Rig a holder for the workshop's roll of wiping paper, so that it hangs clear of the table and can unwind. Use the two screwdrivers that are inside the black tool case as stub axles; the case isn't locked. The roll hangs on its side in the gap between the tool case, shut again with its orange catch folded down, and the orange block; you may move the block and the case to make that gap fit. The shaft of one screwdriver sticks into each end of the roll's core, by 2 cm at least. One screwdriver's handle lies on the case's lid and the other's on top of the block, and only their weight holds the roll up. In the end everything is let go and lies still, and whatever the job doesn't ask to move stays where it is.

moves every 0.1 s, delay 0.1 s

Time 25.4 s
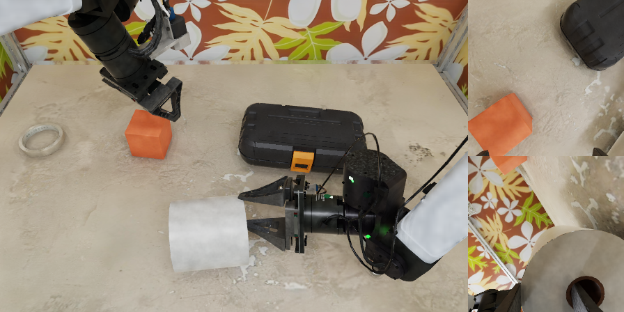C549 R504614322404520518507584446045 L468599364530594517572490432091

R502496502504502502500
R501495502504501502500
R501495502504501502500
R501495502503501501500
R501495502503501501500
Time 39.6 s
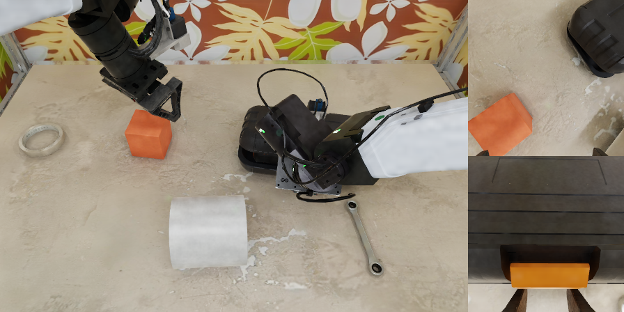C549 R534621348509581558599500485036 L468599364529594517572490432091

R501483500493498501500
R501488499497498500500
R500492498
R500493498
R500493498501499499540
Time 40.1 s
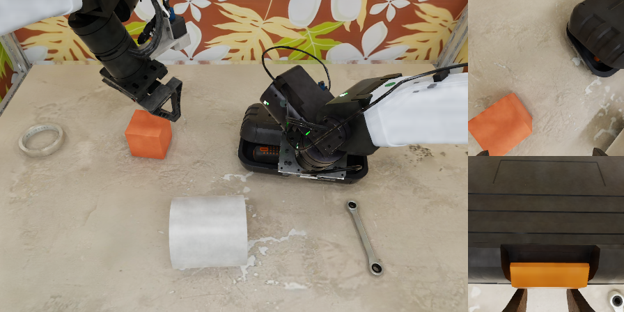C549 R534618349507586551599500485036 L468599364529594517572490432091

R500493498501499499540
R500496496500499500533
R500501492498499500510
R500504491497499500505
R501506492
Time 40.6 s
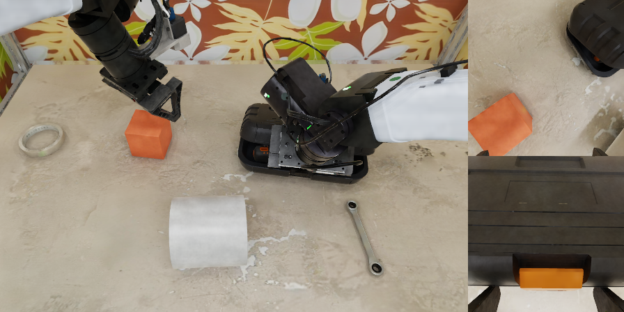C549 R534615351507584554599501486085 L468599364529594517572490432092

R502506493
R502506494
R501505495
R499503496
R499502498
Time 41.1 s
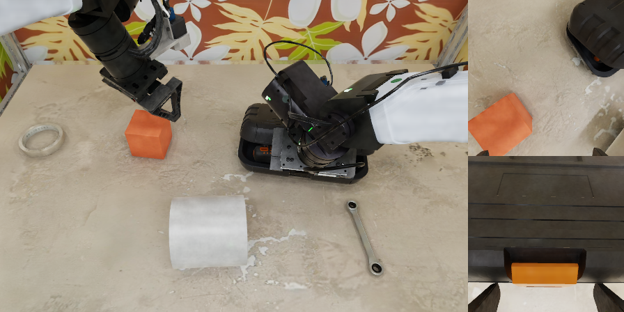C549 R535616350508585552599499486085 L468599364529594517572490432092

R498501499
R498501499
hold
hold
R500495511515503499500
